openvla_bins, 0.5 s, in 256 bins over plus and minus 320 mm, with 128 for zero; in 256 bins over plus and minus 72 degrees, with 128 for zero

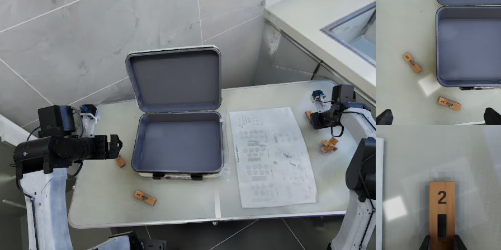R 534 -14 918, 9 11 99, 98 -20 -7, 24. L -253 61 670, 16 2 99, 99 -3 -16, 95. Camera 874, -14 -50 -85

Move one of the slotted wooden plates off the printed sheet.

128 128 128 128 128 128 33 128 128 128 128 128 128 255
